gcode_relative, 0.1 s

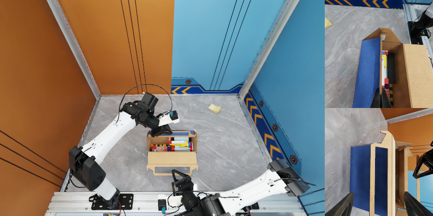R 58 6 181, 81 47 -35, 39 1 92, 78. L 249 20 249, -5 -72 -69, -100 1 6, 3. Camera -135 49 875, 65 1 -76, 0 -100 -1

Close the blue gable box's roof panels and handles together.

T1 G91 G1 X0.0 Y0.0 Z0.0 A0.0 B0.0 C0.0 S78.9
T2 G91 G1 X0.2 Y0.0 Z-0.5 A0.0 B0.0 C0.0 S0.0
